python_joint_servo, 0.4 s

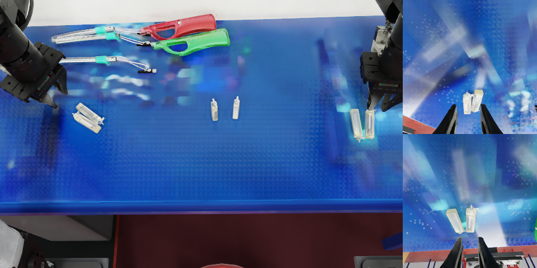R joints 7 111 80 -74 -4 14, 291 -264 53, -25 3 -97, -14 -99 0, 21. L joints 4 107 77 -64 7 -55, 322 309 52, -7 -13 -99, 85 -52 1, 29. Camera -32 15 702, 39 4 -92, 0 -100 -5
right.servo_j([0.119, 1.929, 1.395, -1.285, -0.065, 0.247])
right.gripper.move(0.021)
left.servo_j([0.064, 1.872, 1.335, -1.111, 0.126, -0.957])
left.gripper.move(0.029)

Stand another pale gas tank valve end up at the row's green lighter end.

right.servo_j([0.119, 1.930, 1.393, -1.283, -0.064, 0.248])
right.gripper.move(0.020)
left.servo_j([0.064, 1.876, 1.339, -1.129, 0.123, -0.962])
